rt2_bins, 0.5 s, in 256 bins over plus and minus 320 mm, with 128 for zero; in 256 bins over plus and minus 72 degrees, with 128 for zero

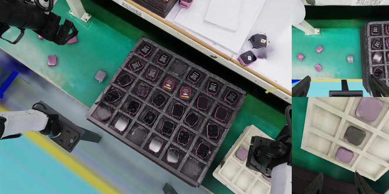R 319 -336 87, 13 -6 -99, -95 -31 -10, 50. L 273 345 307, 48 1 -88, 0 -100 -1, 92. Camera 118 -42 825, 21 14 -97, 56 -83 0

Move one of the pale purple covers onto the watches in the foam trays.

0 126 129 116 133 135 106 119 128 128 128 128 128 128 0
